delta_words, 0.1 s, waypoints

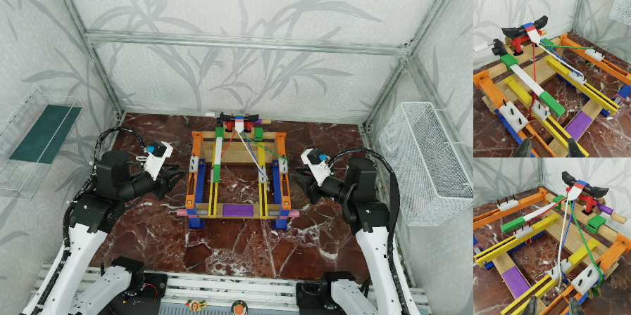R 172 670 411, -68 38 63, 68 0 74, 24. L -157 653 411, 69 39 61, 69 -10 -72, 28. Camera 967, 0 82 57, 100 0 0

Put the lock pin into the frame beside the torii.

R right 3 down 1 near 2 tipaway 0 close 1 L left 1 down 16 away 4 tipaway 4 cw 2 tipleft 3 open 1
